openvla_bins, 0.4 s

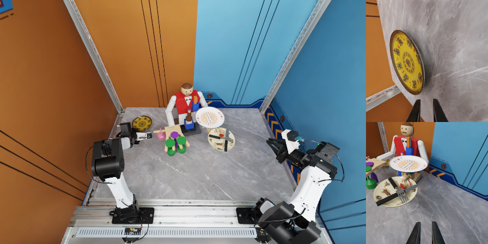R 401 88 690, -53 -47 70, 82 -50 28, 14. L -309 78 1025, 3 -13 99, 1 99 13, 17. Camera 885, -1 -64 -77

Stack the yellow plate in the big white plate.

128 128 128 128 128 127 38 128 128 128 128 128 128 43
